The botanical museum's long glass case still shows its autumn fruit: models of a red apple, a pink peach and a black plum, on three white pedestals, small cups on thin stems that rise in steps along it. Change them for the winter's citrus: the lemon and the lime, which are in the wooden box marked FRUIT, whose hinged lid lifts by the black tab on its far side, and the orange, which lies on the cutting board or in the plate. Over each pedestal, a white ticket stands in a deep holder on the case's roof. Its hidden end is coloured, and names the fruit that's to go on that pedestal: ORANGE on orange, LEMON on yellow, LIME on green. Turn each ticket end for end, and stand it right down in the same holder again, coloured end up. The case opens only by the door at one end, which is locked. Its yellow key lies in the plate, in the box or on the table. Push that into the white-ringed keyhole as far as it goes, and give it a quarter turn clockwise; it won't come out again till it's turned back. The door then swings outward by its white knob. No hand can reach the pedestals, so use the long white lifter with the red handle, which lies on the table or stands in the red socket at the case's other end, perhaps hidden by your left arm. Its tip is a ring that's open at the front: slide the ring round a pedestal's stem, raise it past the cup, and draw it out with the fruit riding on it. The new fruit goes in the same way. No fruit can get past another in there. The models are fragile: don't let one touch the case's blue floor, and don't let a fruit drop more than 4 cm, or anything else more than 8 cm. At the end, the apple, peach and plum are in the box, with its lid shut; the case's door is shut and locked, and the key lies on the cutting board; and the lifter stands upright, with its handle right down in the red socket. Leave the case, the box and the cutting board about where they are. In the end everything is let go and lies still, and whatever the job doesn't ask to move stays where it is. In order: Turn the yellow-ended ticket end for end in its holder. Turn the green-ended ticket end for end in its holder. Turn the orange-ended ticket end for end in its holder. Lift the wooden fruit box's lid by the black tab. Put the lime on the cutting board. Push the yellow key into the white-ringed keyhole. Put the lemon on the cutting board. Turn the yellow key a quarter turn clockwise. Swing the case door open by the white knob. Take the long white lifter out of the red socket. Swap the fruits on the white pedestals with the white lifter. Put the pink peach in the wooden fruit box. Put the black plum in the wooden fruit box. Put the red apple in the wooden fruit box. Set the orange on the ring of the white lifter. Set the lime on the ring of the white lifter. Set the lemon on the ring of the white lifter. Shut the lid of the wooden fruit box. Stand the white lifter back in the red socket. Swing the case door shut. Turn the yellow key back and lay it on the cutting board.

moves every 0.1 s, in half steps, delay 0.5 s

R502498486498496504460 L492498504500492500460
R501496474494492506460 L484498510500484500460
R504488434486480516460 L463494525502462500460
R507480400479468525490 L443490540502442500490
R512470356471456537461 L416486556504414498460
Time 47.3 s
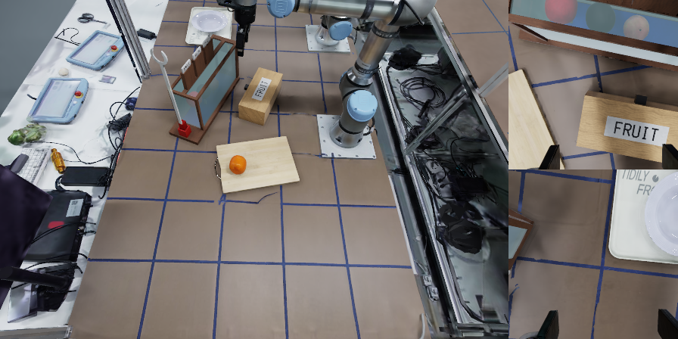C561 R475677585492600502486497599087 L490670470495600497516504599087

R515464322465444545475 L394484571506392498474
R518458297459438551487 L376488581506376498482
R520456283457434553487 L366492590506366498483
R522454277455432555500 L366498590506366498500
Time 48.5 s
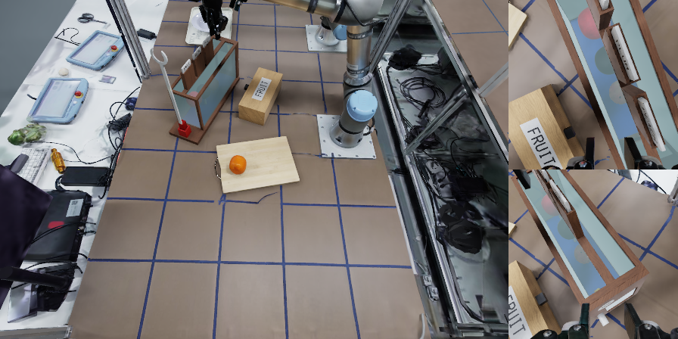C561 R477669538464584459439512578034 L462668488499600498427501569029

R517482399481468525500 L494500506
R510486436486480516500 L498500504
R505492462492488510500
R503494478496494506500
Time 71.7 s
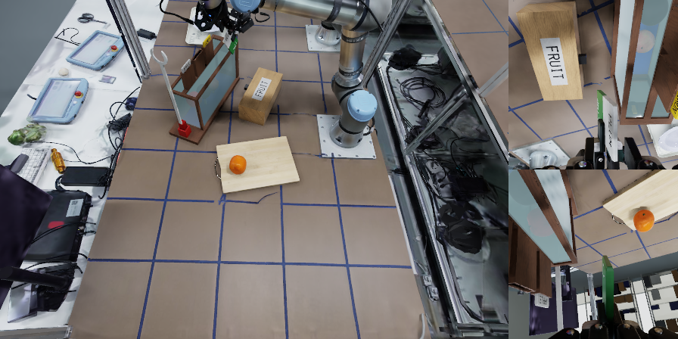C561 R478667482468551421587484454006 L475652474518587546407500537030

R500500502434606340494
R500500502431608334494
R500500502429612330494
R500502502427616324494
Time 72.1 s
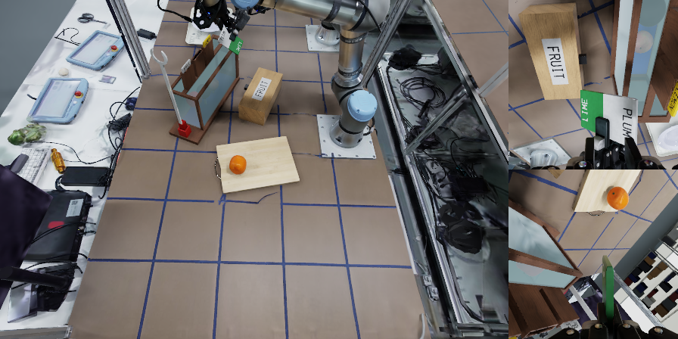C561 R479667482468551421548436439006 L475650473518587546407500537030

R500502502425616320494
R500502502425618318494
R500502500429612328494
R500502500434606338494
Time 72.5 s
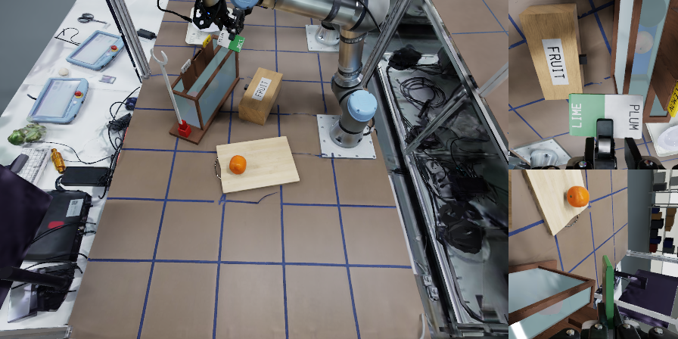C561 R478667482467551421483414451006 L475650473518587546407500537030

R500502500444588363494
R500502500455572387494
R502502500468552421494
R500502500481532451494
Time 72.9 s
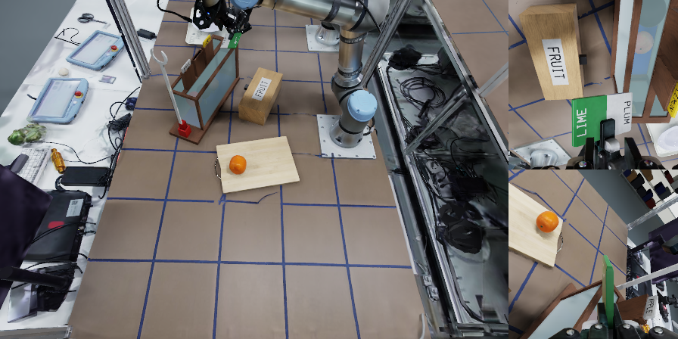C561 R478666482467551421427433487006 L475650472518587546407500537030

R500502500489518474494
R500500500494508488494
R500500500498504494494
hold
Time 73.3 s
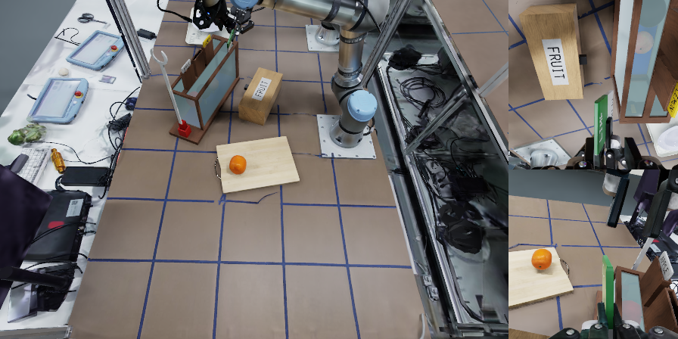C561 R478667482467552421406476523006 L475650472518587546407500537030

hold
hold
hold
hold
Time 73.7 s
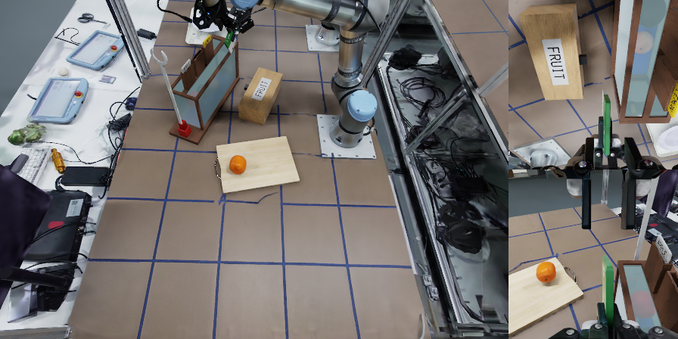C561 R477667482467552421407497537006 L475650472518587546407500537030

hold
hold
hold
L502510504502500502500
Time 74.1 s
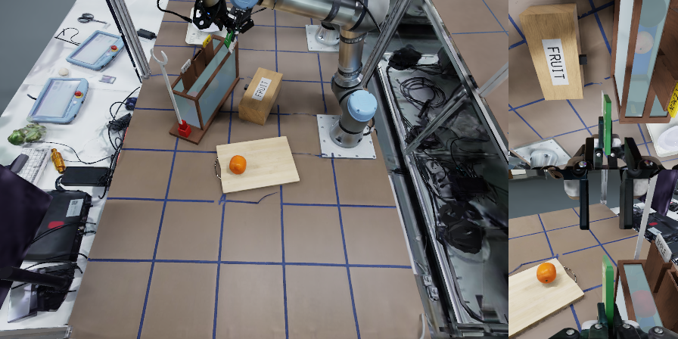C561 R477667482467552421408499538006 L475650473518587546407500537030

L502522508504498502500
L506542514506496506500
L509558520508496508500
L509556520506496508500
L509550520504498504500
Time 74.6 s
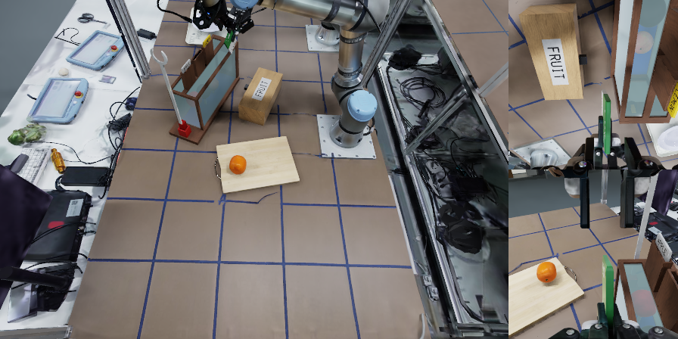C561 R477667482467552421407498538006 L475650473518587546407500537030

L506534516502498502470
L504522512502498500470
L504512508500500500470
L502508504
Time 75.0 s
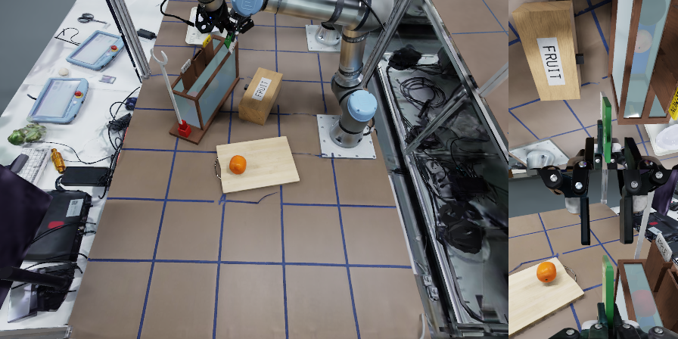C561 R477667482467552421407498538006 L475654474516586548407497536030

L502504502500500500486
L502504502500500500494
R502500502500500500528 L502502502500500500494
R502498502500500500528 L502502502500500500494
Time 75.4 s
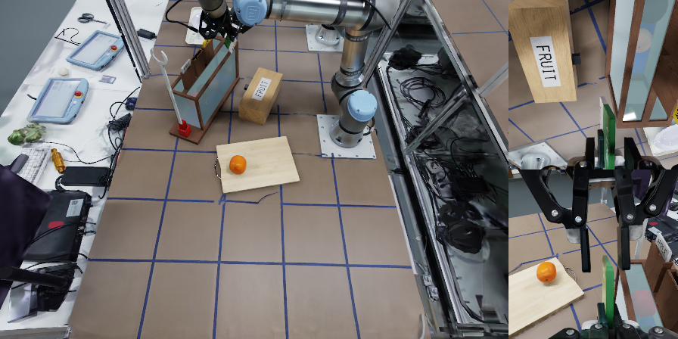C561 R477667482467552421407498538006 L476659476514586550406495535021

R502498502500500500528
R502498504500500500528
R504494514500500500517
R509490524
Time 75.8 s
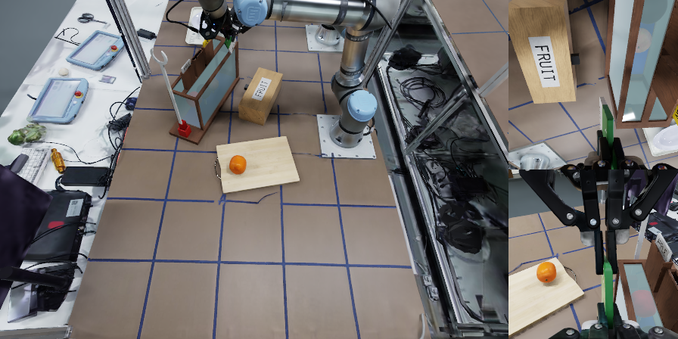C561 R477667482467552421407498538006 L476659476514586550406495535006

R517476544 L488498498492500502494
R526464561 L478494497484500504494
R526464561 L446486487462500511494
R524466555 L415478482442502516494
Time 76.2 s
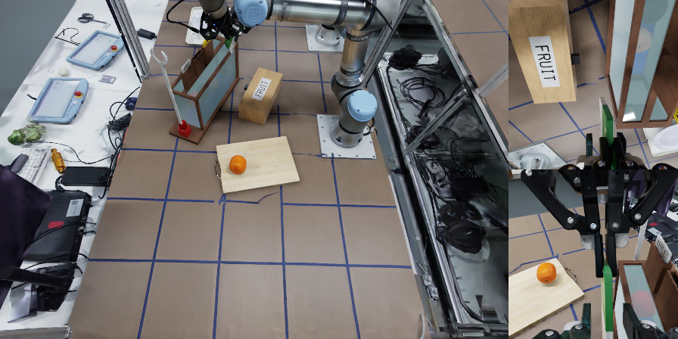C561 R478666482467552421407498538033 L476659476514586550406495535006

R515478540 L387470475421502522494
R509488526 L369462470407502527494
R504494514 L354474486421500524494
R502498508 L344490502441500520494
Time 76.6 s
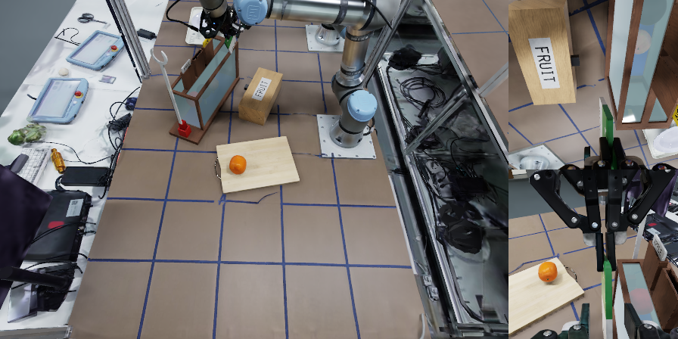C561 R479663486467552421407498538034 L475659476513587547407495535006

L364502514464500513494
L391514521482500506494
L428514516492500502494
L456512511
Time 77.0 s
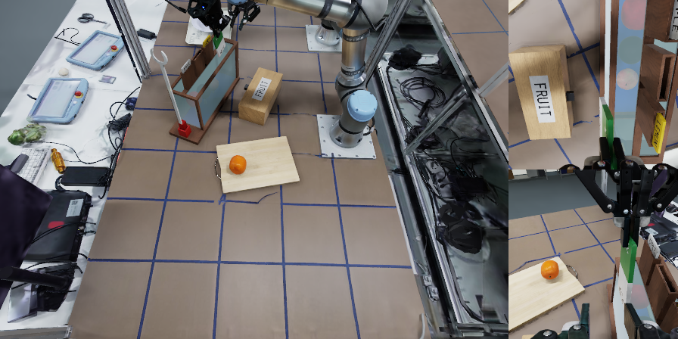C561 R482660492467552421407498538034 L464656474507598520407499537006

L476508505
L488506502
L494506500
L498504500
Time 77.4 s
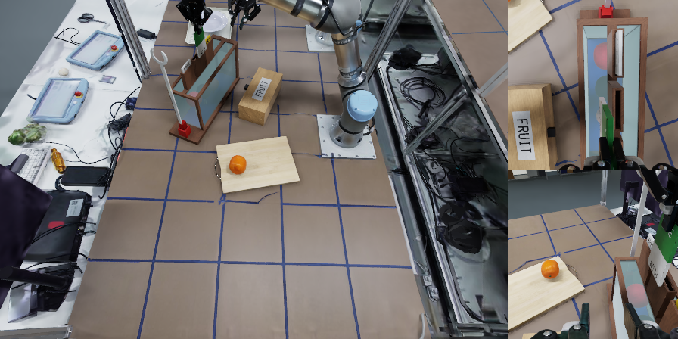C561 R482660492467552421407498538034 L447655475500600501407500537006

L498504500
hold
hold
hold
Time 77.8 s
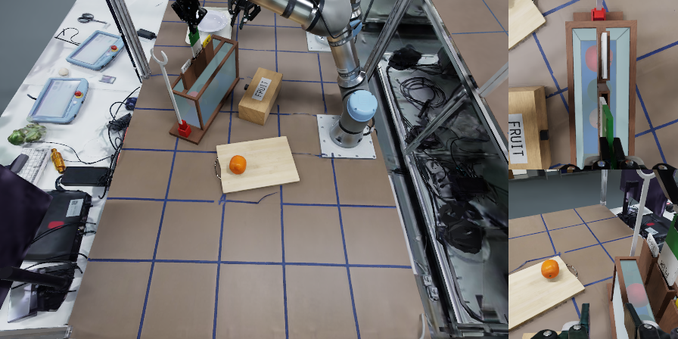C561 R482660493467552421407498538034 L444656476500600500407500537006

hold
hold
L502500500502500506494
L504502500504500510494
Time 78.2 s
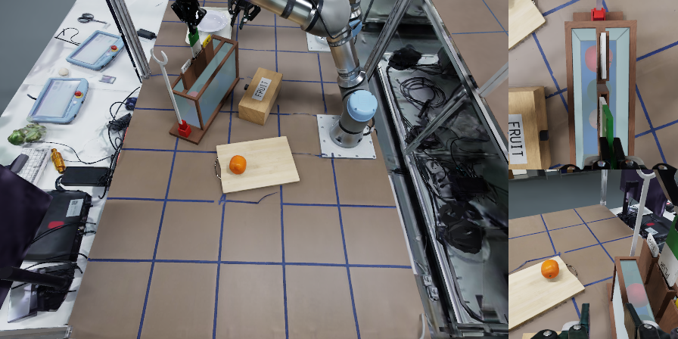C561 R482660492467552421407498538034 L443657476500600500407500537006

L504502500504500510494
L504498500504500508494
L502504498502500506494
L502508498
L500518498
L500526498
L500550498
L500574500
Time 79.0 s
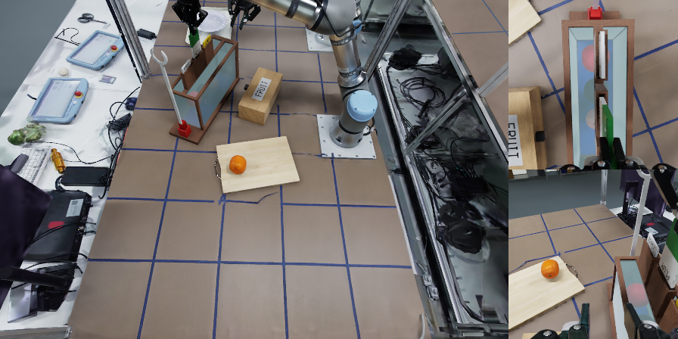C561 R482660492467552421407498538034 L444657476497600501407497537006

L500590500
L502602500
L502590500
L502574498
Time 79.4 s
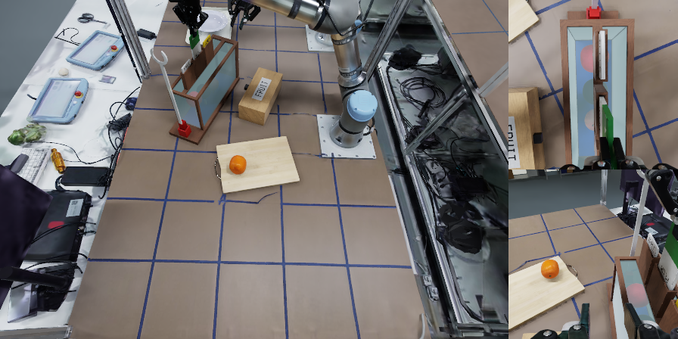C561 R482660492467552421407498538034 L444660476496600502407496537006

L502548498500500500524
L502526498500500500524
L502512498500500500524
L502502498500500500524
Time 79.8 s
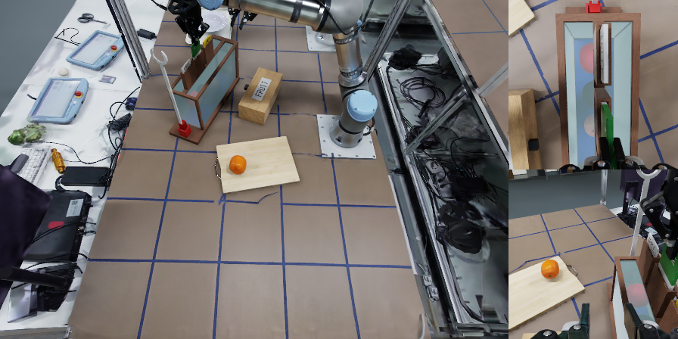C561 R482660492467552421407498538034 L443670476496600502407496537006

L496500488500500500511
L489498476
L477500447498500498500
L466504419498500496500
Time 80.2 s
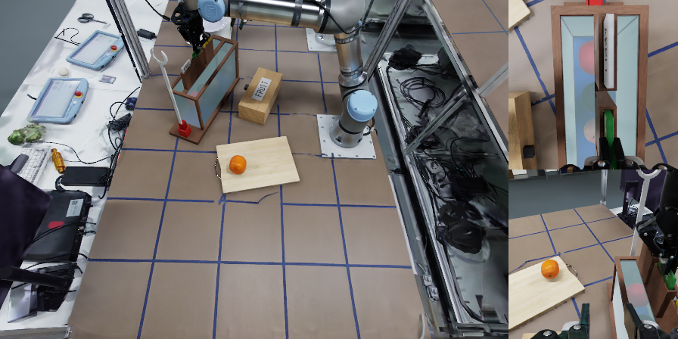C561 R482660492467552421407498538034 L444677476496600502407496537006

L457508401496498494500
L455510391496498492500
L461510405498498494500
L468508423
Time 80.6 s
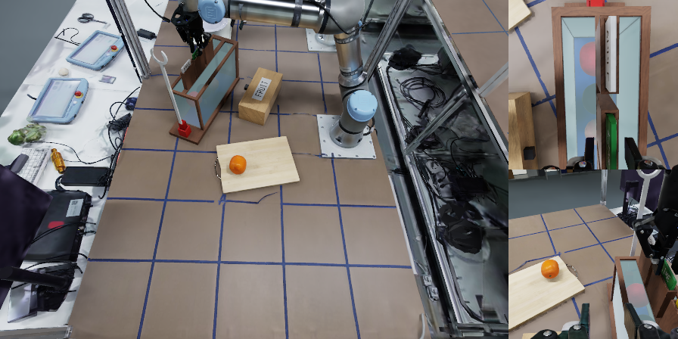C561 R482660492467552421407498538034 L443678475496600502407496537030

L479504449
L487502468
L492502484500500498470
L496502492500500498470
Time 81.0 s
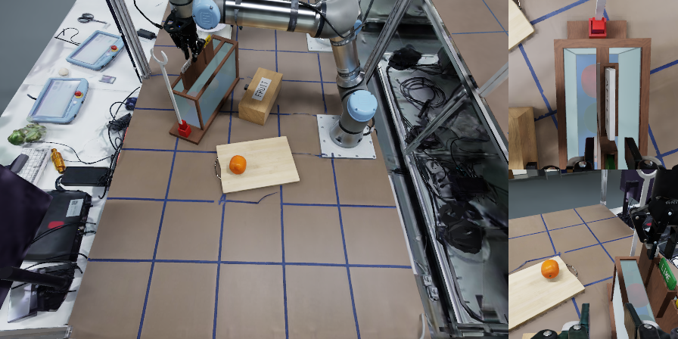C561 R482660492467552421407498538034 L439678466498600501407498537030

L498502496500500498470
hold
L500502498500500500486
L500502500500500500493
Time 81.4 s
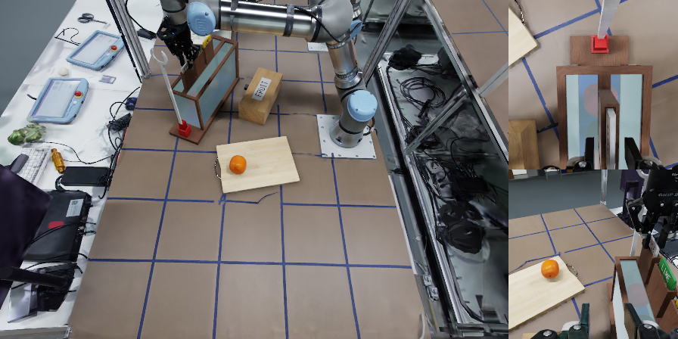C561 R482660492467552421407498538034 L436679457499600500407499536030

L500484500500500500494
L500464500500500500494
L500418500
L500378500
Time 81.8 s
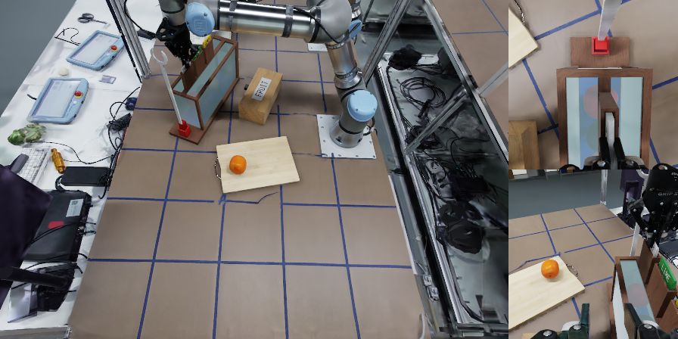C561 R482660492467552421407498538034 L435679456500600500407500536006

L500356500
L502348502
L520374511506500498494
L541404521512500496494
L583452544528502489494
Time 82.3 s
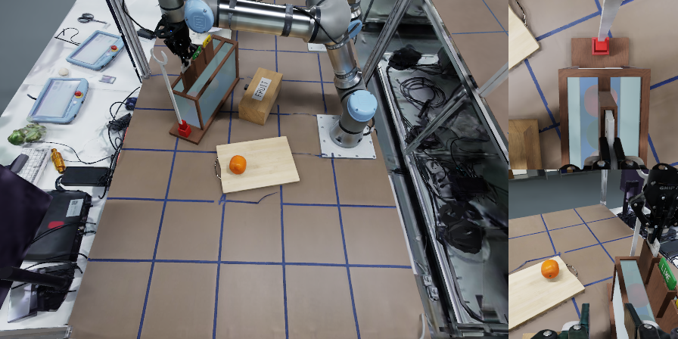C561 R482660492467552421407498538034 L435675456500600500407500536006

L622490565542502485493
L660510586553502479493
L687522599563500476493
L687526599563500476493
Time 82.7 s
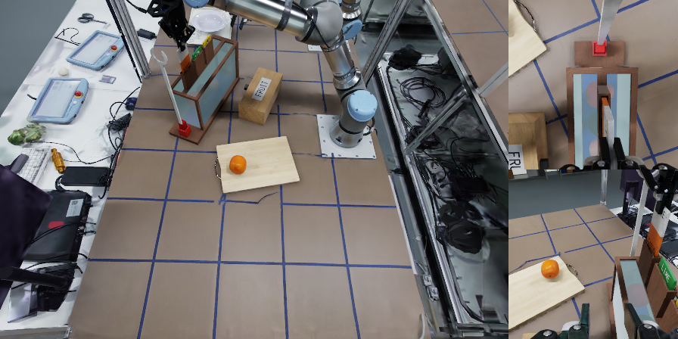C561 R482660492467552421407498538034 L436658456500600501407500536006

L679526595561500478493
L644520578550500483493
L612514561538500487493
L573508540524500491493
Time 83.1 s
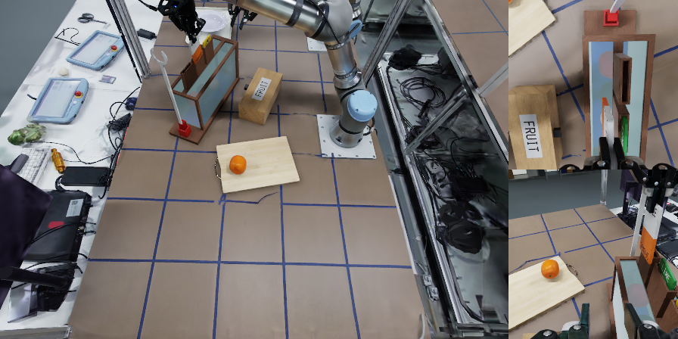C561 R482660492467552421407498538034 L448655463507599515407501537006

L545504525514500496493
L524500513508500498493
L512498508
L508498504
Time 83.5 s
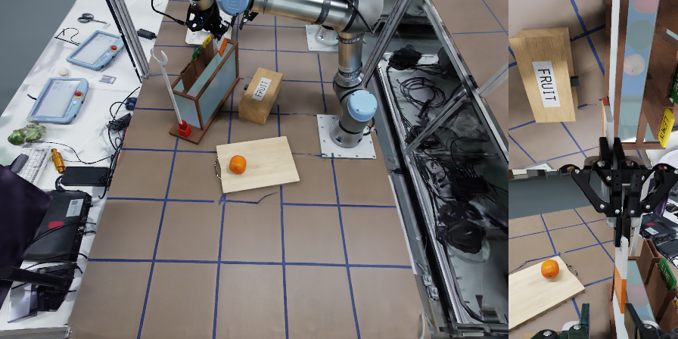C561 R482660492467552421407498538034 L469658473516591539407500537006

L504496504
L504496502
hold
hold
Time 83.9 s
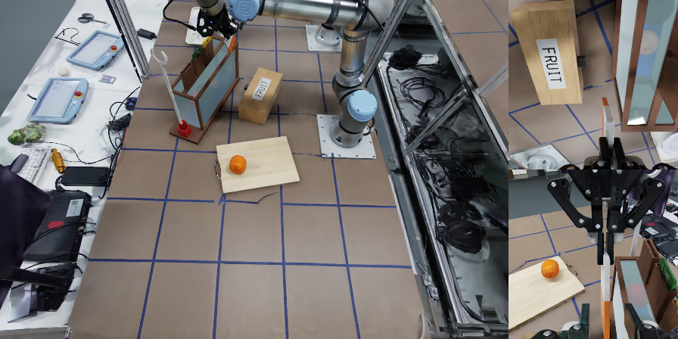C561 R482660492467552421407498538034 L476659477519587546407500538006

hold
hold
hold
hold
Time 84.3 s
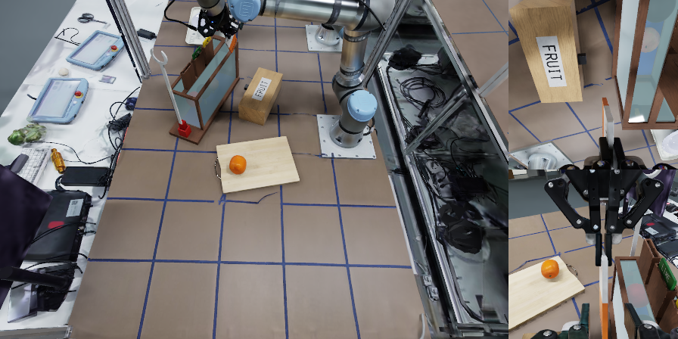C561 R482660492467552421407498538034 L476659477519586547407500537006

R496508488
R491514478
R485524458
R478534443
R481532447
R483530452
R487522466500498498466
R491516478500498498466
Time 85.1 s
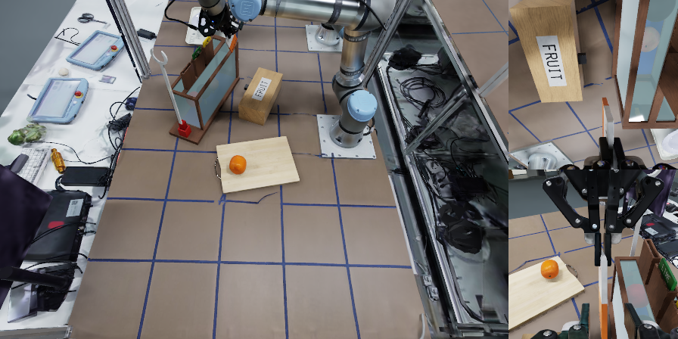C561 R482660492467552421407498538034 L477659477519586547407500537006

R494510486500498500466
R498506492
R498504494500500500480
R500502496500500500493
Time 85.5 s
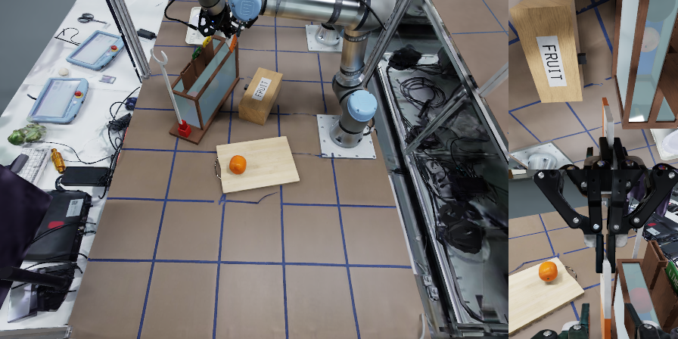C561 R479664486467552421407498538034 L477659477519587547407500538006

R500502496500500500494
R500502498500500500494
L500500502500500500523
L500498502500500500523
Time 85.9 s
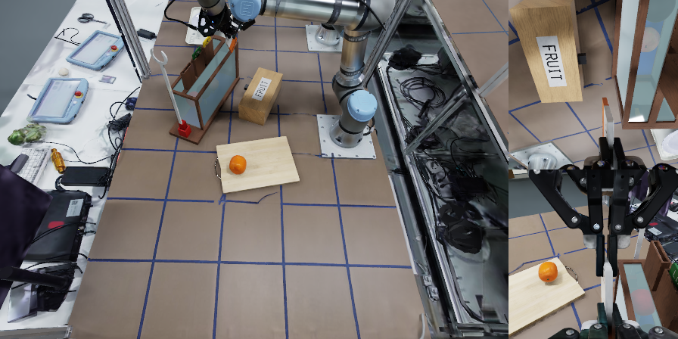C561 R478665484467552421407498537007 L477659477519587547407500538006

L500498502500500500523
L500496502500500500523
L498488496500500500511
L496480492
